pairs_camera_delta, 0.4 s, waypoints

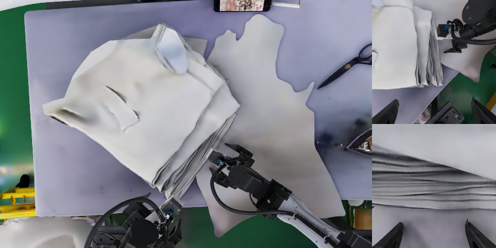R 103 101 1201, -52 -39 76, 54 -84 -5, 80. L -56 203 954, 38 -41 83, 74 67 -1, 91. Camera 1219, -4 3 -100

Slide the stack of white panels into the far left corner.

R: position x=-8 y=-5 z=-17 rotation rx=+1.2 ry=-2.0 rz=-0.2 grip=+1 | L: position x=+0 y=+0 z=-3 rotation rx=+0.3 ry=+0.5 rz=+0.1 grip=+1
